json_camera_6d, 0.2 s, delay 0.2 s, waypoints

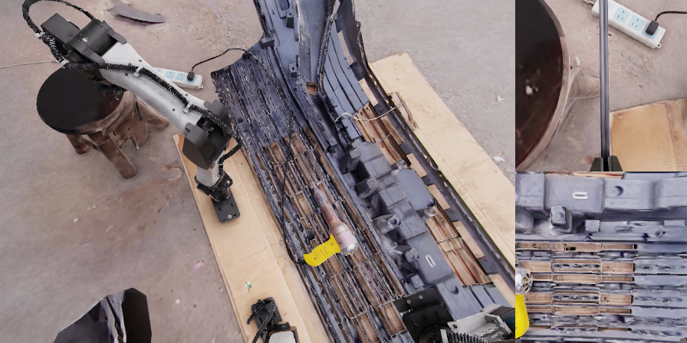R 315 275 489, 44 15 89, 41 85 -35, 94. L -325 -233 696, -13 -18 97, 95 -31 7, 4. Camera 888, 0 -38 -92
{"right": {"position": [0.315, 0.275, 0.489], "rotation": [0.801, -0.511, -0.311, 0.405, 0.846, -0.346], "gripper": 0.094}, "left": {"position": [-0.325, -0.233, 0.696], "rotation": [-0.285, -0.935, -0.212, 0.950, -0.305, 0.071], "gripper": 0.004}}

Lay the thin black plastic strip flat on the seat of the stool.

{"right": {"position": [0.314, 0.275, 0.489], "rotation": [0.801, -0.511, -0.311, 0.405, 0.846, -0.346], "gripper": 0.094}, "left": {"position": [-0.334, -0.233, 0.679], "rotation": [-0.265, -0.932, -0.245, 0.943, -0.304, 0.135], "gripper": 0.000}}
